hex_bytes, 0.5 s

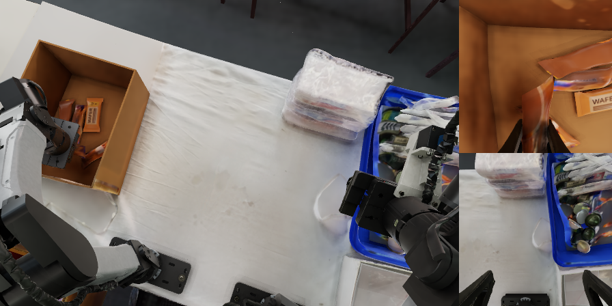R 232 464 44, 15 90 41, 95 -1 -32, 93. L -383 697 171, -24 97 6, 22 0 98, 24. Camera 775, 0 97 23, 100 0 0

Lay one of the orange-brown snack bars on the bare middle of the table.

771ADDAA47F072A85F2A57E97F12B6701875AA9CC8
